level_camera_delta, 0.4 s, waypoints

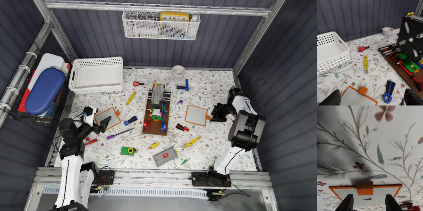R 345 941 442, -34 94 7, -26 -2 -97, 42. L -269 781 377, 51 25 82, 85 -1 -52, 82. Camera 981, 1 88 48, 100 -2 0

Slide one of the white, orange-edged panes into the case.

R494519508503499499501 L500500500500500500501
